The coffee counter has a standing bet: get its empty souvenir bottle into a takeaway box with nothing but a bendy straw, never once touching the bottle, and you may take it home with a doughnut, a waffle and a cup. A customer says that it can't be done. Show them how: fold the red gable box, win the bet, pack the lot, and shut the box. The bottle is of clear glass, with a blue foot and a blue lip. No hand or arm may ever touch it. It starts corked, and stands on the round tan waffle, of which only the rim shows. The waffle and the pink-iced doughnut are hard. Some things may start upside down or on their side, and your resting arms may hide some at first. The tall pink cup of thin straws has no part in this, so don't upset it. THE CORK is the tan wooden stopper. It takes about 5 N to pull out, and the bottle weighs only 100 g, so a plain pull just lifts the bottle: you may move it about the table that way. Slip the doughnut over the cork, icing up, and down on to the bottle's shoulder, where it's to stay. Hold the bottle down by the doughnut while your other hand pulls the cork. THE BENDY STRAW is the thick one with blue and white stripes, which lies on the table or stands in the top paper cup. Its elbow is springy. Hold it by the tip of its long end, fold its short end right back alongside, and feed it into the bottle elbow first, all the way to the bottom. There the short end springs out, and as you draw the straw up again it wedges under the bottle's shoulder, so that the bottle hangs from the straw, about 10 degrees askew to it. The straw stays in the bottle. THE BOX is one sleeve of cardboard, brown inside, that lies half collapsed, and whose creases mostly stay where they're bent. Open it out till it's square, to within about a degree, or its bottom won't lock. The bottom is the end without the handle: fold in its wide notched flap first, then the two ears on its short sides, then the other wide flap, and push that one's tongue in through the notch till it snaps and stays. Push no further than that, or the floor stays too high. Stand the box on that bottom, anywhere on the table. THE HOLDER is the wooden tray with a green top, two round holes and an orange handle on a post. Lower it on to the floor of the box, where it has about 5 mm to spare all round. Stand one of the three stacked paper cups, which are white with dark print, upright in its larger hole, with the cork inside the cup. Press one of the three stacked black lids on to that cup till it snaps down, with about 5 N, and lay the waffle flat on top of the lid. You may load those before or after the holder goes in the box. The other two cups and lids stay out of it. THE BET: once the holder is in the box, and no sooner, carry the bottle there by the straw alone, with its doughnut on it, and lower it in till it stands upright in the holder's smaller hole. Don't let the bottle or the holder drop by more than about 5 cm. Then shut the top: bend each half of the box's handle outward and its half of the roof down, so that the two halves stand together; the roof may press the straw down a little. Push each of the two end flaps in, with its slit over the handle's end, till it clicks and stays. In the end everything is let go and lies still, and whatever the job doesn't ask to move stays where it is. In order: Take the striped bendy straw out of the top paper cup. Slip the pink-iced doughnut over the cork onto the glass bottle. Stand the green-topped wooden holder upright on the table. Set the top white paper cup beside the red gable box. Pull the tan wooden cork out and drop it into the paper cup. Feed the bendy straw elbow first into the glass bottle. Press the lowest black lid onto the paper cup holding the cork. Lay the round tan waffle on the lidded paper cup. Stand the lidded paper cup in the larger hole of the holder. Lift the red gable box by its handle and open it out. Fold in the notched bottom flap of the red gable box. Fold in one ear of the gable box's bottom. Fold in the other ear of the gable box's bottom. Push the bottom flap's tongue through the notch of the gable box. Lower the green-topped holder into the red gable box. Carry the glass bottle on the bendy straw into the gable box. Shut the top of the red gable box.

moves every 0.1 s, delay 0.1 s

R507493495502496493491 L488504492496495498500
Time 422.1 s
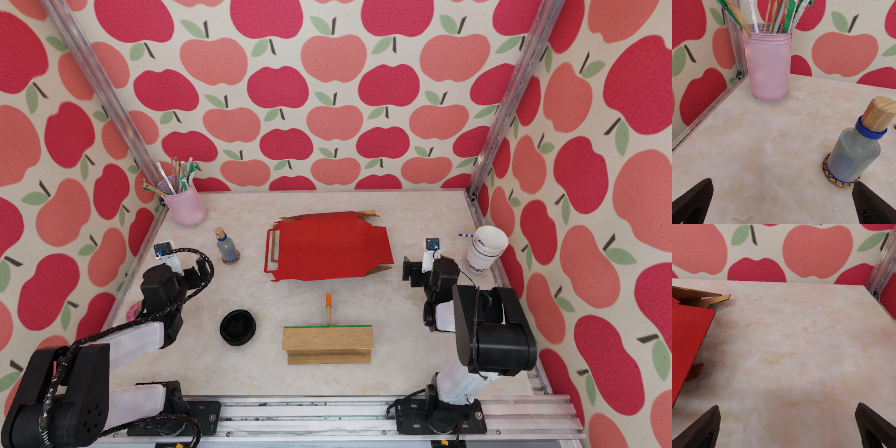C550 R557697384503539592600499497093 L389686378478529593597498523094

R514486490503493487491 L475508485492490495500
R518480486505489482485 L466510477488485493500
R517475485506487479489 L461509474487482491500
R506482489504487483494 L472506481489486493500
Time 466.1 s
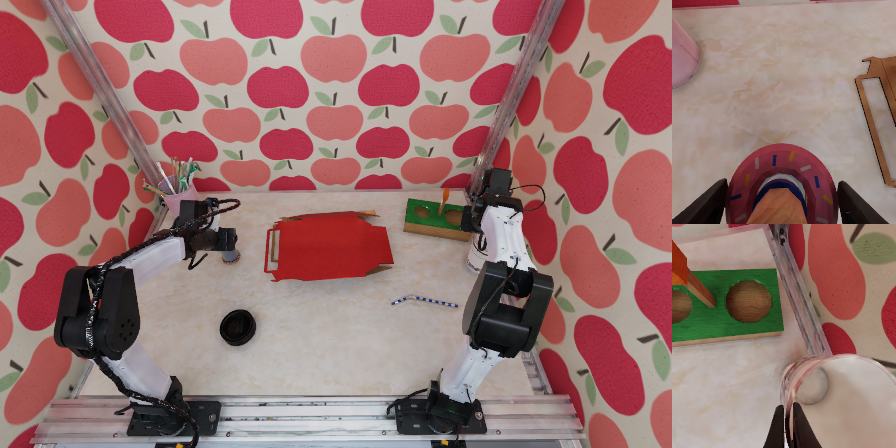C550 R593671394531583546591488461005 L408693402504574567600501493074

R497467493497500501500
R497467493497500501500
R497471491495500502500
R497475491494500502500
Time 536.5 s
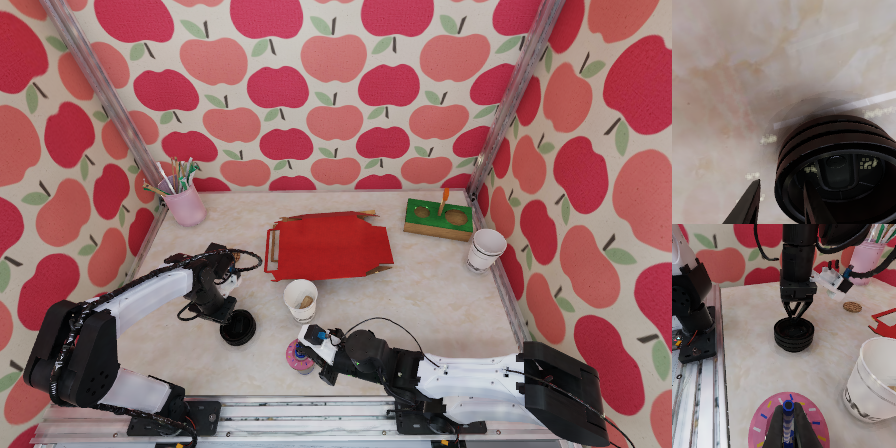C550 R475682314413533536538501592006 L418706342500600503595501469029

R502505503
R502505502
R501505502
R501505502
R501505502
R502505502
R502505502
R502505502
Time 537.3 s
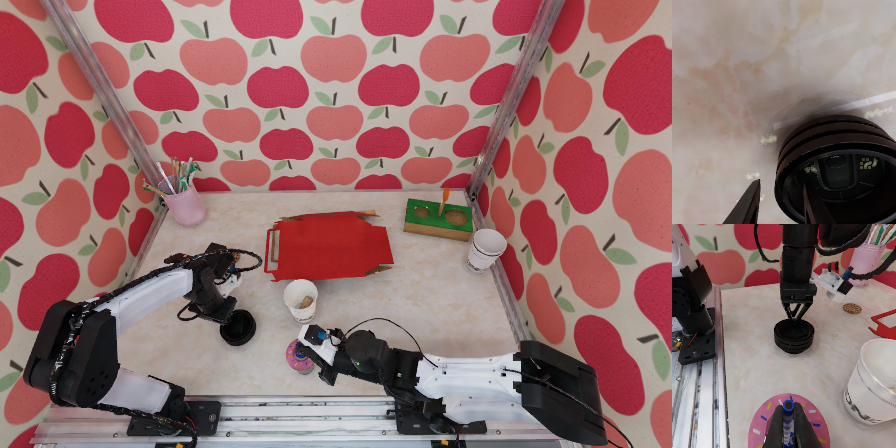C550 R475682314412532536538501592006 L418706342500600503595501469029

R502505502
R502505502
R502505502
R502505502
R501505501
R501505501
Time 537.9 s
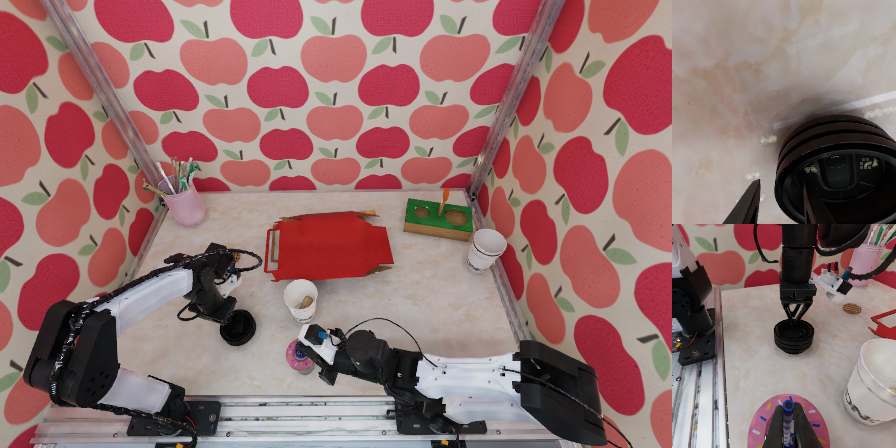C550 R475682314412532536538501592006 L418706342500600503595501469029

R501505500
R502505500
R502505500
R502496500500500500504 L499502501497499496500
R503487500501500502500 L498504501494498491500
R502484500 L499503501494499492500
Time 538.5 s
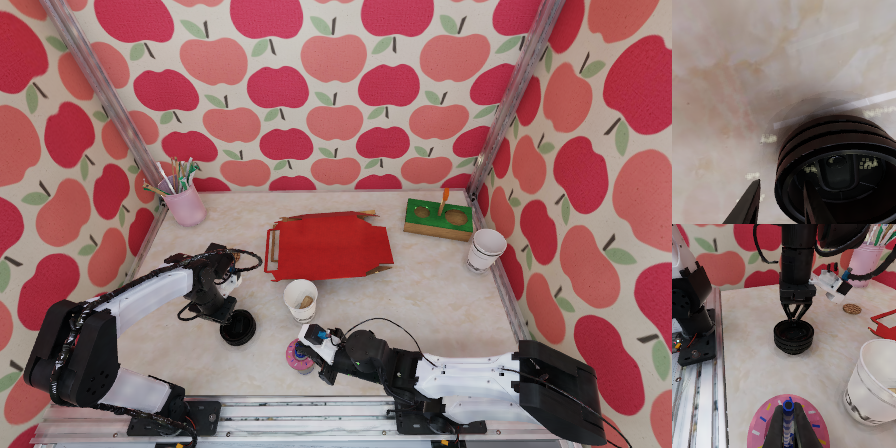C550 R475682314412532536539502592006 L417706342501600502595500469029

R501481500 L501500502497500493500
R498482500501500502538 L505497503500502495500
R497483501502500503538 L505496503501502496500
R496482501502500504524 L504496504501501497500
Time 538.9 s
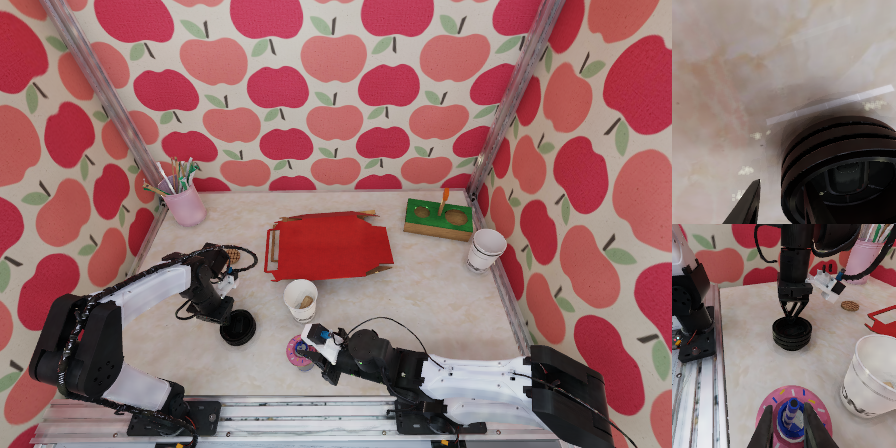C550 R477682314413534536539501592031 L416708342505600498595495471029

R495480501502500505500 L503496504501501497500
R495480501502500505500 L503496504501501497500
R495480501502500505500 L503496504501500497500
R495480501502500505500 L503496504501500497494
R495480501502500505500 L503496504501500497494
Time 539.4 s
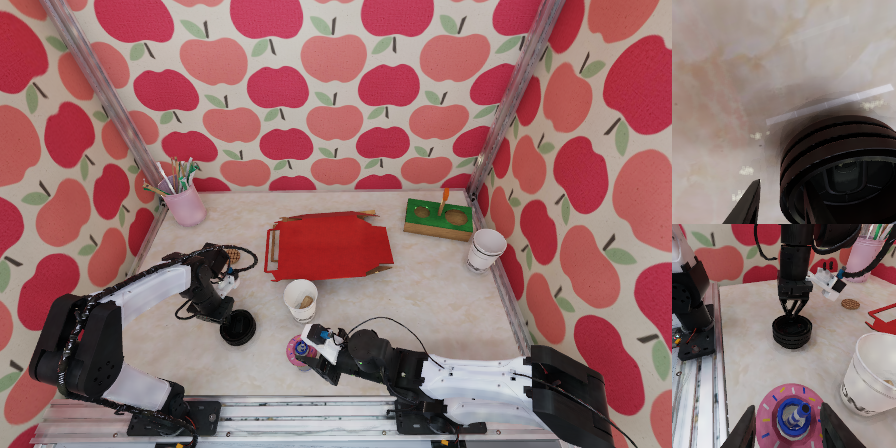C550 R477683314413535536539501592044 L417708342505600498595495470028

R501466498502500505500 L503496504501500497488
R508455496502500505500 L503496504501500497488
R509462497502500504500 L503496504501500497489
R512472501495500503505 L502496504501500498492
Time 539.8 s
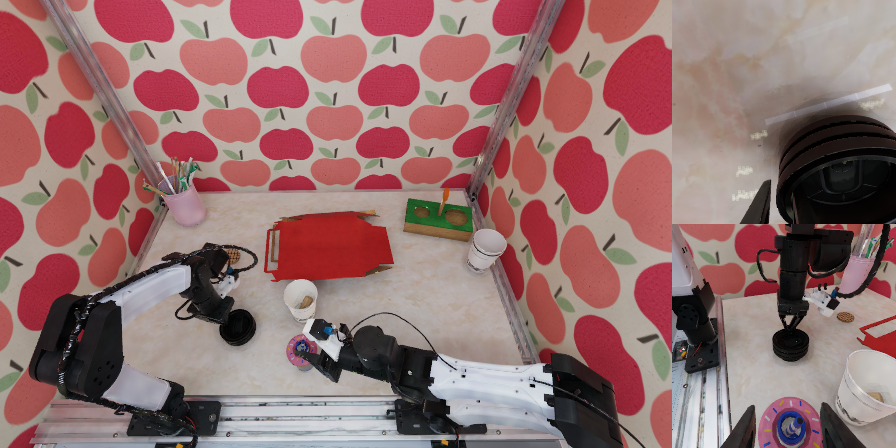C550 R478672314411527537539502592044 L417708342506600497595494470013

R513483505488500502505 L501496503501501499494
R510490511482499503510 L501497502500501499494
R505490511478497507508 L500498501500500499495
R500490511476495511511 L500484502502500499495
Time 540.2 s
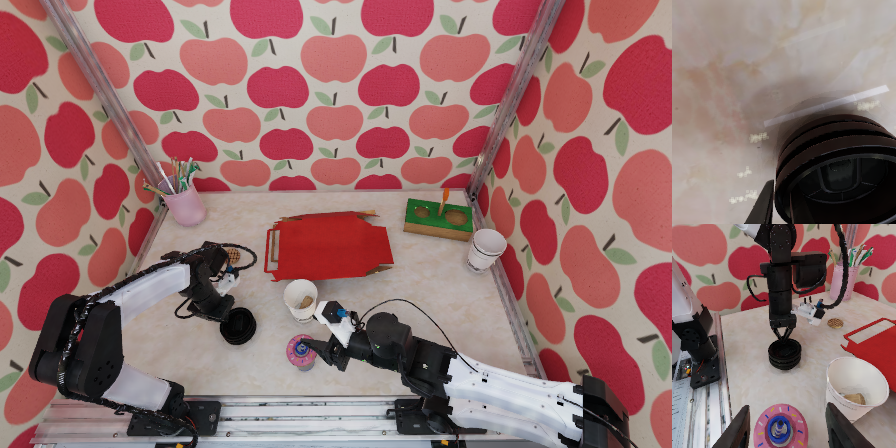C550 R482665318412526540544512589053 L417707343507600498595493470011

R499489509475493513507 L499471503504500499504
R499482508476492516510 L504459504506500496500
R498471508478492519507 L509454503506500492500
R498464508480492521511 L520462501506499485500
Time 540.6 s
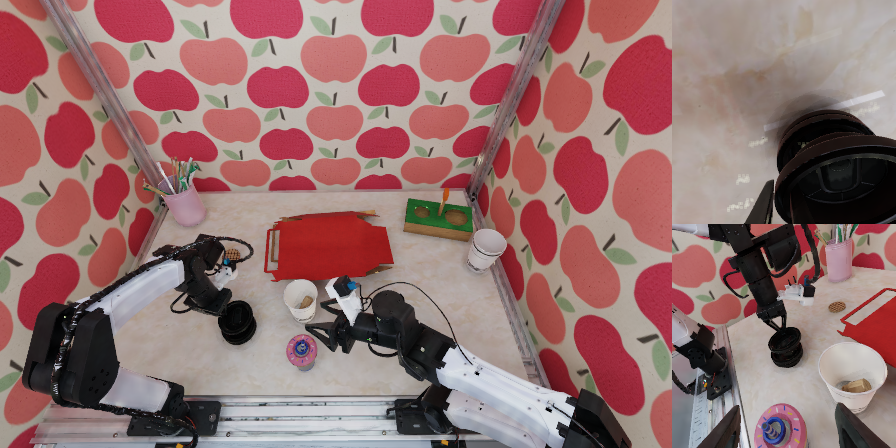C550 R485666326411529535544538581066 L418699345510599503595492470011

R499462509480492521507 L528471500506499480500
R501463510480492520510 L535476500507498476500
R503464511480492519507 L539476504508498474500
R504464511480491519510 L541476507509497472500
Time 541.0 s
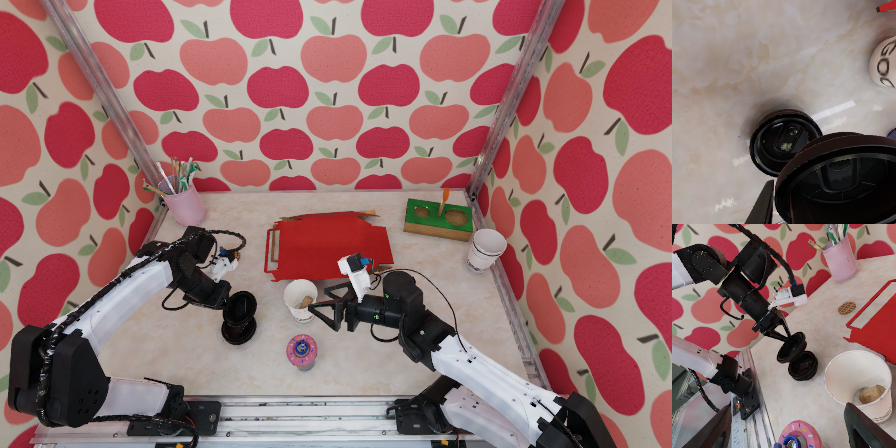C550 R487659333407521530536563569079 L425690345527596509592477469011

R505465512480491518506 L543476508510498471500
R506465512480491518500 L544475508510498470500
R507465512480491517500 L544472510510499470500
R509465513480491516500 L545469512511500469500
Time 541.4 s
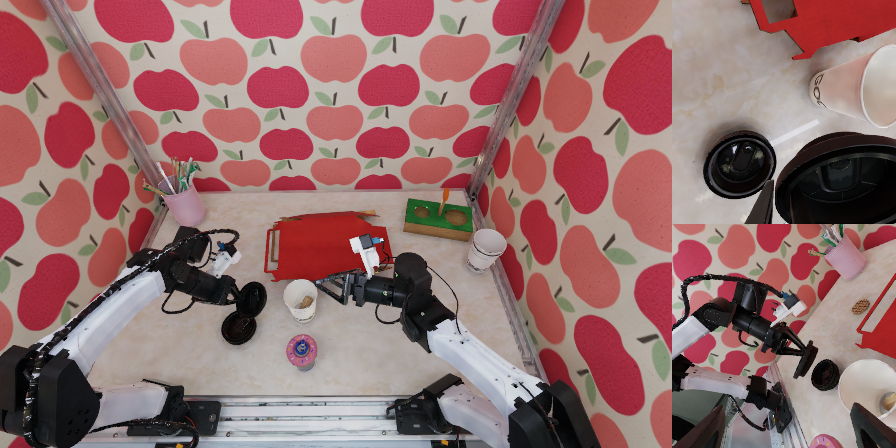C550 R490652341404511525523582552087 L435684347549585518585457470011

R510465514479491515500 L545467512511501468500
R509469515479491514500 L544464512511502468500
R509474514479491514500 L543460512511503468500
R501496510483492511500 L542455513512504467500
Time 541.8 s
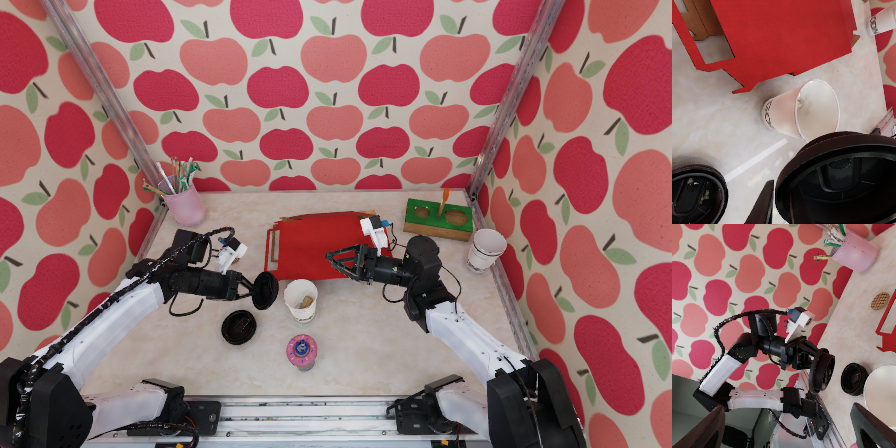C550 R494644349402502521509595531087 L446678349569568524572438468011

R493515507488493508500 L541453512512505467500
R492515501494495505500 L531461509511504475500
R495509496498496503500 L530463510509505476500
R498498493502497502500 L531464511508506475500
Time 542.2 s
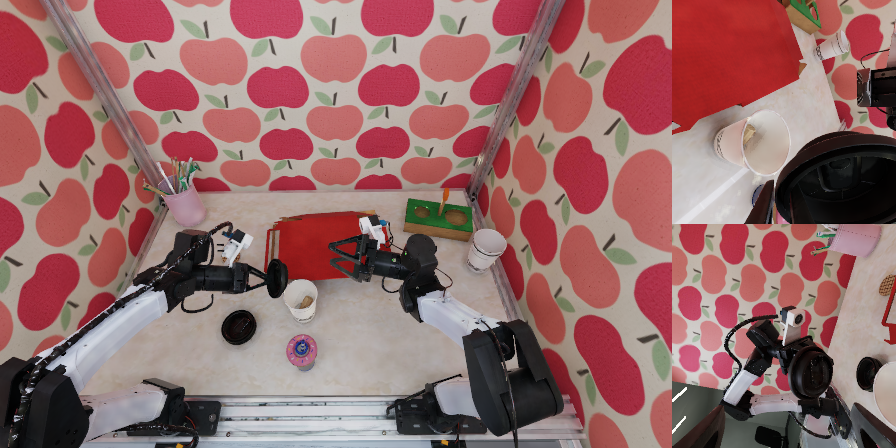C550 R494648354402498518501599515087 L455670352584548527555425464011

R498496493504497501500 L534459511509508472500
R498499494502498500500 L535454510510509470500
R498501494 L526458506510507476500
R498501494 L525455505512507477500
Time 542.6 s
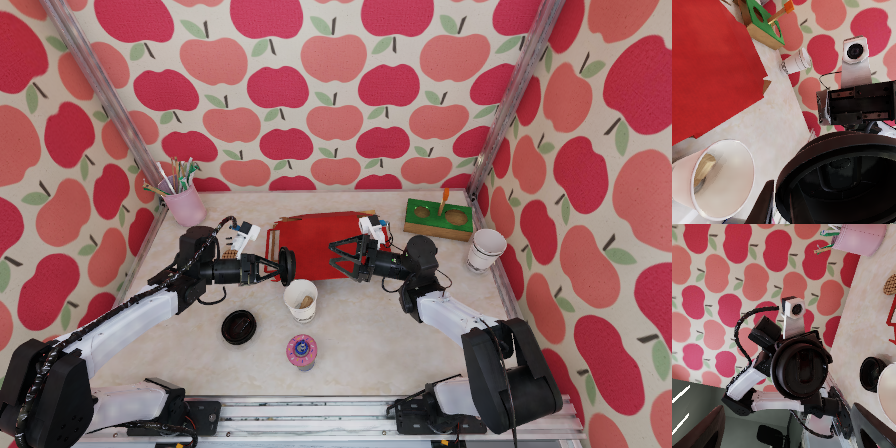C550 R494647354402497518500599516087 L464664356593528524535415461011

R498501494502498500500 L523456504512507478500
R498501494502497500500 L522461503511507479500
R498501493502497500500 L517476501509505484500
R498501494 L512485498508503488500
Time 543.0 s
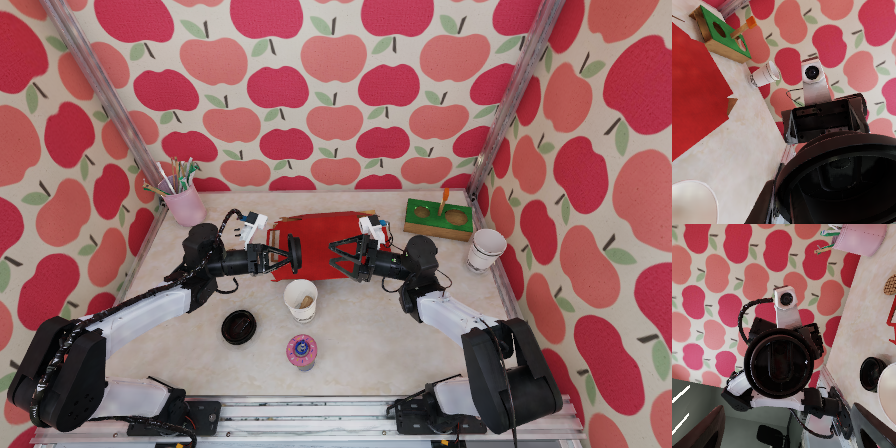C550 R494647354402496518499599516087 L471656359597510521519412456010

R498501495 L509492496507502492500
R498502495 L508496497506501494500
R498502495 L506497498506501495500
R498502495 L506499499505500495500
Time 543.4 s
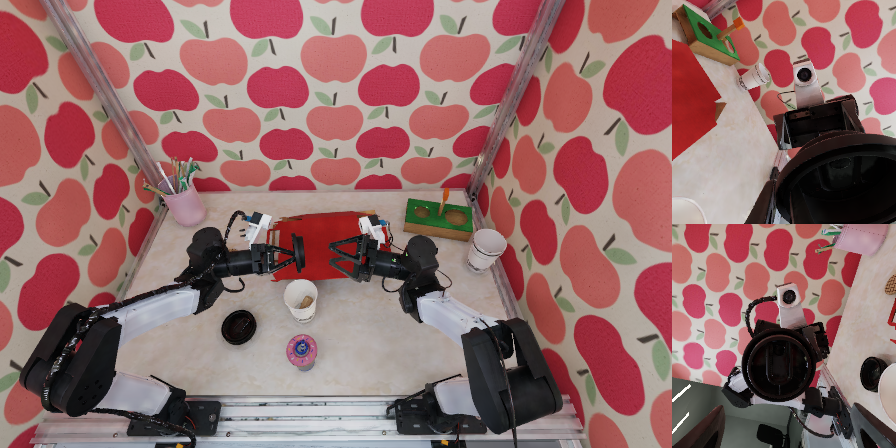C550 R494646354402496517499599516087 L474656359598504519513412455010

R498502495 L505500499505500496500
R498502495 L506500498505500496500
R498502495 L505498499505499496500
R498502495 L503496498505499496500
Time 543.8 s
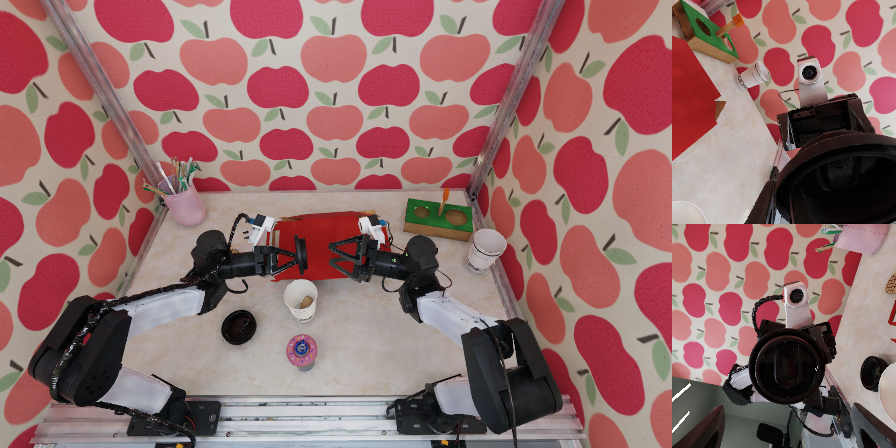C550 R494646353401496517499599517087 L475659359598503518511411456010

R498502495 L502494498505499497500
R499503497 L501493499505499497500
R499503498 L501493499505499497500
R500502499 L501493499505499497500
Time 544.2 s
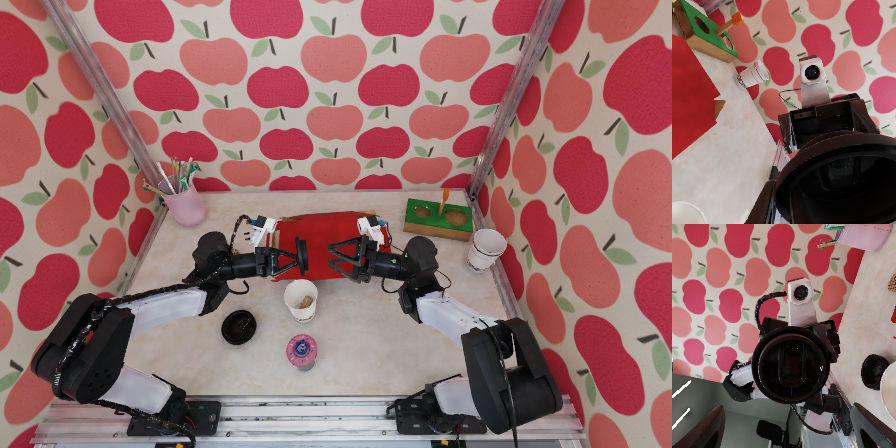C550 R494646352401496515499598517087 L475659359598503518511411456010

R500502499 L502493499505499497500
R500503499 L502493499505499497500
R500503500 L501493499505499497500
R500502500 L501493499505499497500
R500502500 L502493499505499497500
R500502500 L502493499505499497500
R500503500 L502493499505499497500
R500503500 L501494499505499497500
R500502500 L501494499505499497500
R500502500 L501495499505499498500
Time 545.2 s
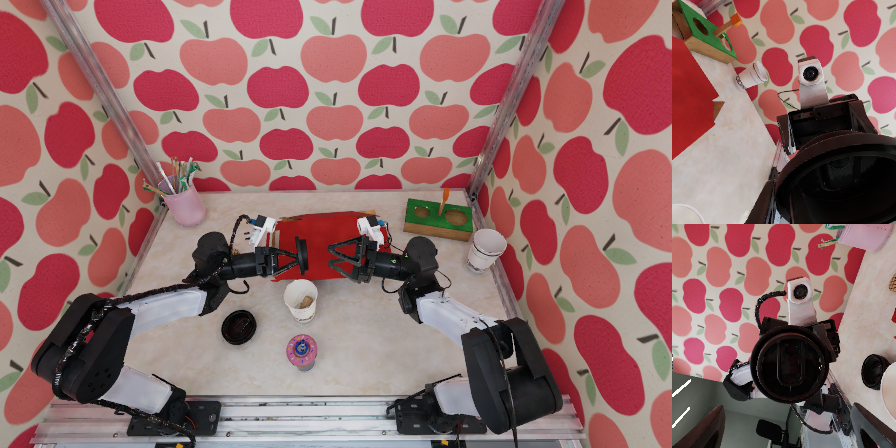C550 R494646352401496515499598518087 L475659359598502518510411455010

R500502500 L501495499504499498500
R500502500 L501495499504499498500
R500503500 L501495499504499498500
R500502500 L501495499504499498500
R500502500 L501495499504499498500
L501495499504499498500
L501496499504499498500
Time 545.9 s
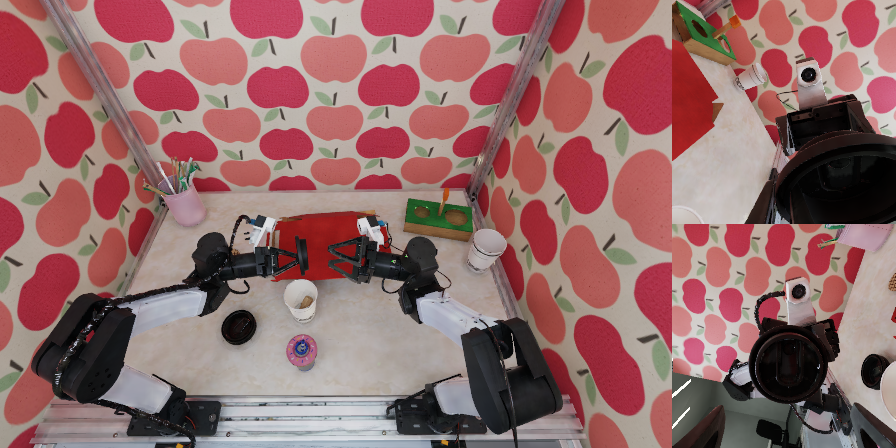C550 R494646352401496515499598518087 L475659359598501518510412454010

L500497500503499499500
L500498500
hold
hold
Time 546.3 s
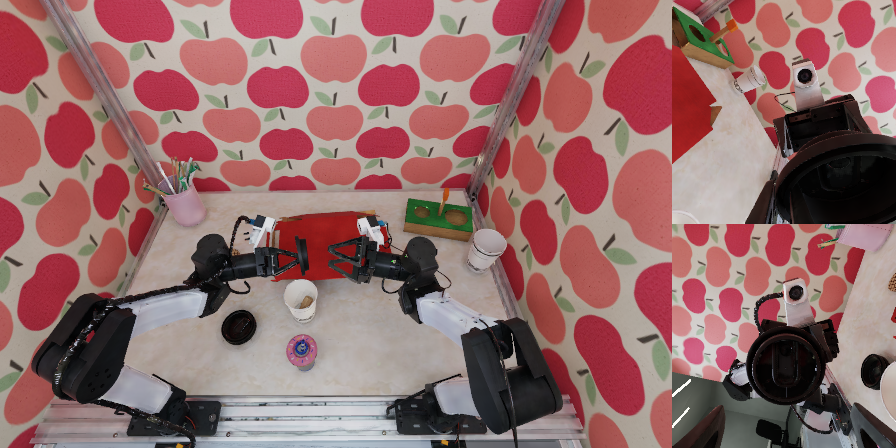C550 R494647352401496515499598518087 L476658359598500519509413452010

hold
R493501501
R486500501500499499500
R481500503499499498500
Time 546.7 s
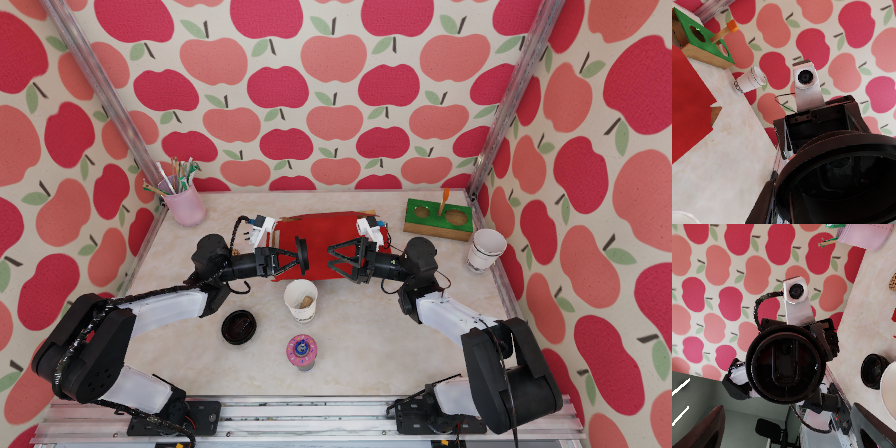C550 R493647351401496514499598518087 L476658359598500519509413452010

R480498508499500498500
R481495511
R483495512500502499500
R486496511
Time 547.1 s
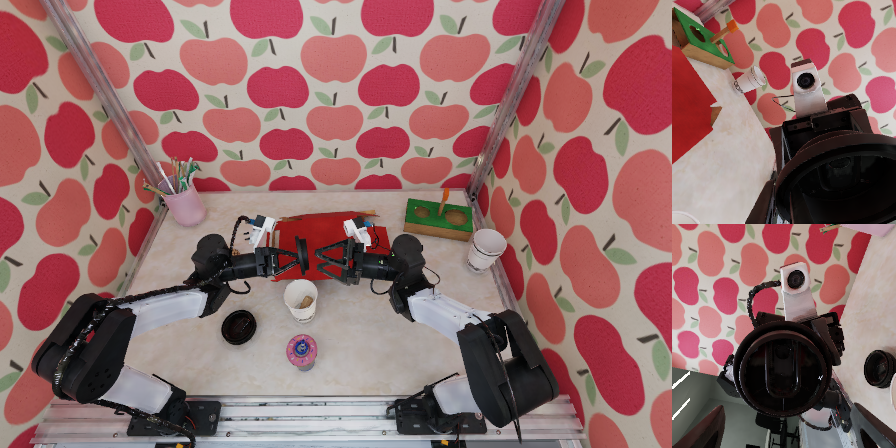C550 R486648351400498509500598518087 L476658359598500519509413452010

R492495511
R493494510500502499500
R493494509
R490494509
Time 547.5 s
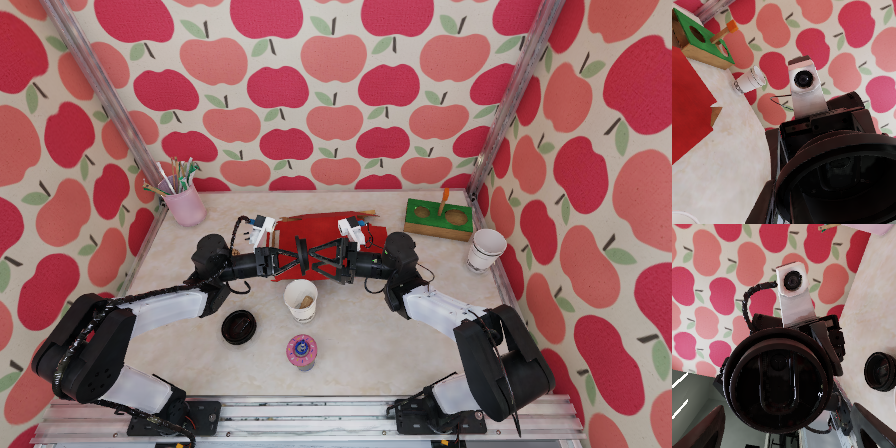C550 R483648351400499509501598518087 L476658359598500519509413452010

R490495508
R491495508499501499500
R494494508
R495495507
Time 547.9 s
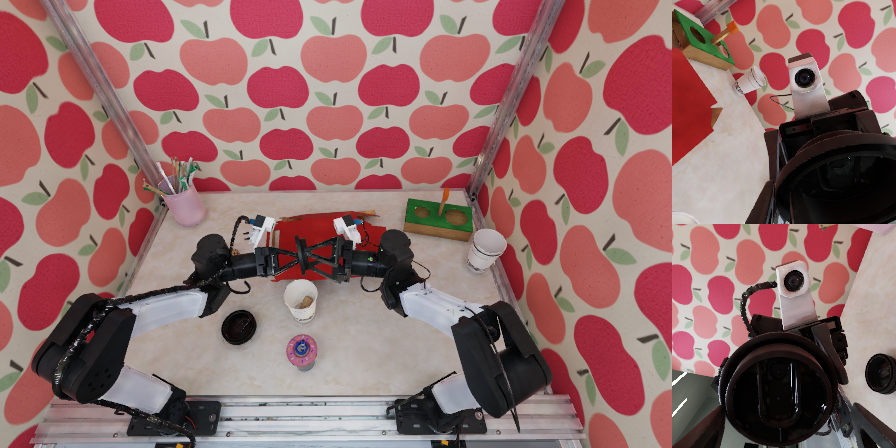C550 R481647352400500508501598518087 L476658360598500520510413452010

R496496506
R496497506
R496497506499502500495
R496496506499502500495
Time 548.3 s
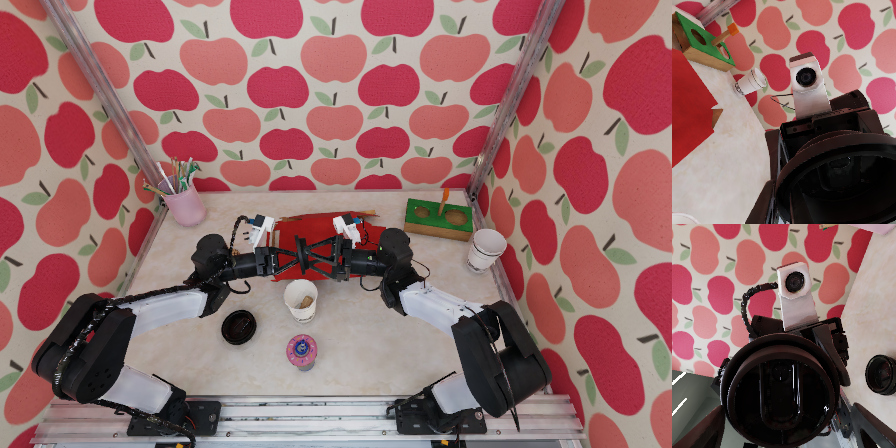C550 R481647352400500508501598519086 L476658360598500520510413452010

R496497506499502500490
R496497506499502500490 L500498499
R496498506498502500490 L500498499
R496500506498502499490 L501497499
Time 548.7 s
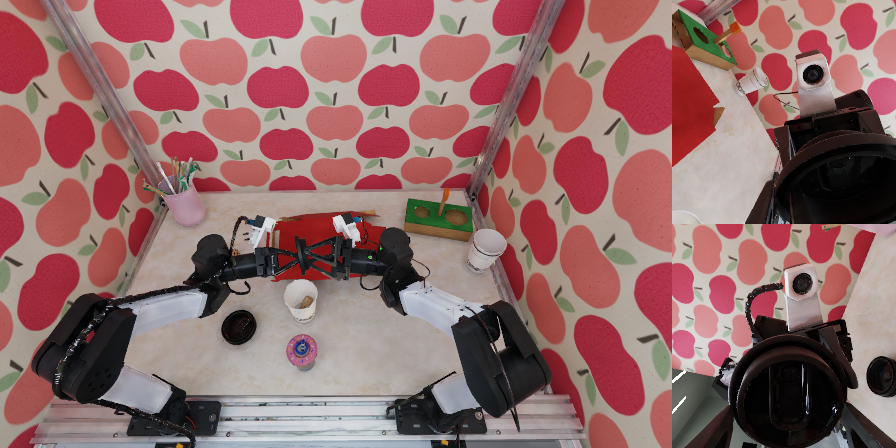C550 R481646352400499508501598520075 L475659360598500520510413453010

R496500506498502499490 L501497499
R497499506498502499490 L501498499
R497499506498502500495
R497499506498502500495
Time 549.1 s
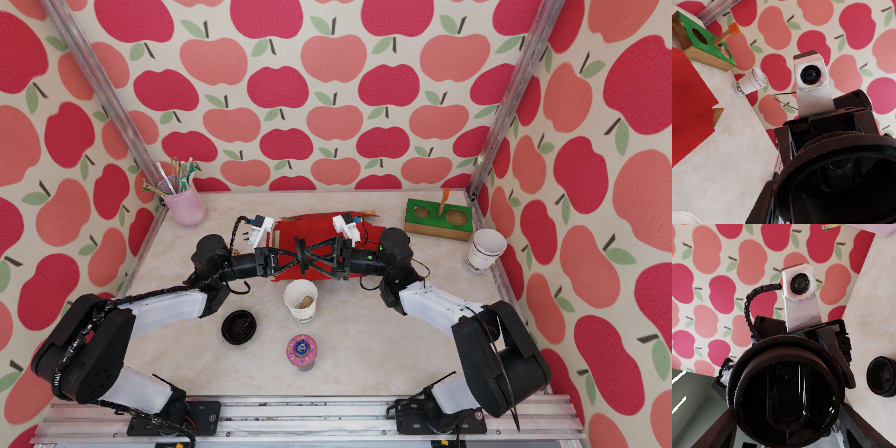C550 R481646352400499508501598520070 L475658360598500520510413452010

R497499506498502499495
R497499506498502499505
R497499506
R496499506
R497499506
R497500506
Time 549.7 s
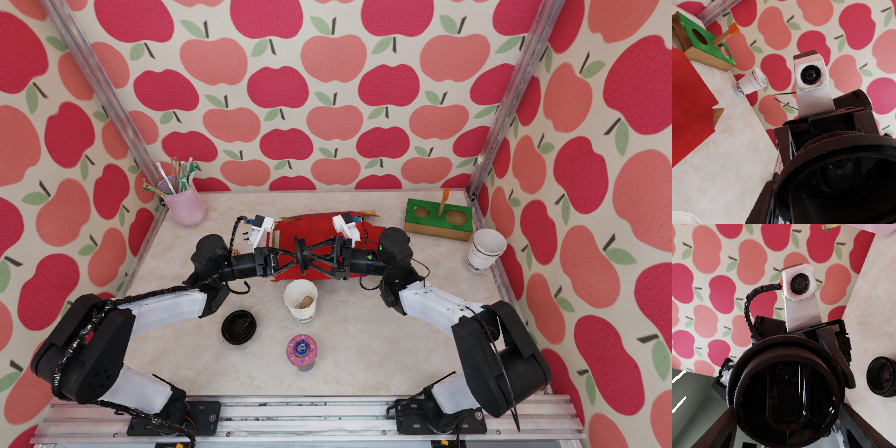C550 R481646352400499508501598520070 L475658360598500521510413452010

R497500505498502500500
R497500505498502500500
R497500505498502500500
R497500505498502500500
R497500505498502500500
R497500505498502500500
R497500505498502500500 L501500499500501500514
R497500505498502500500 L501499499500501500511
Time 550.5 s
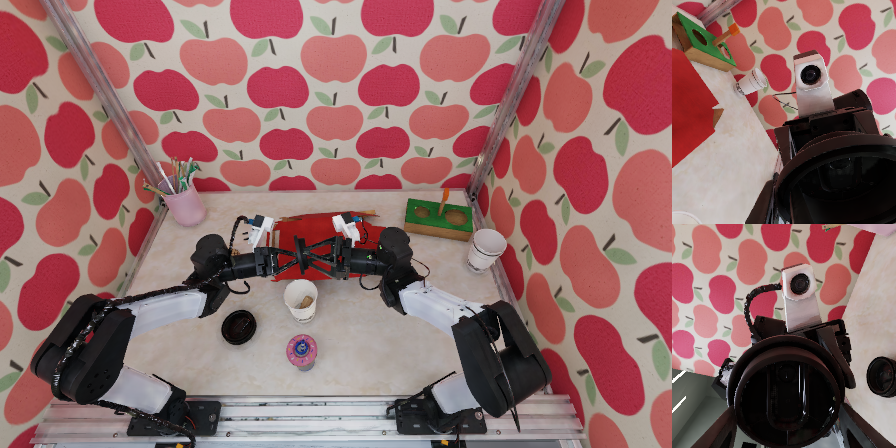C550 R481646352400499508501598520070 L475658360598500521510413452012

R498500505 L501499499500501500507
R500497505
R500497505 L499499502
R501497504
R501497504 L485499499
R501497504 L470500497
R508499502501501497500 L460507500500497503506
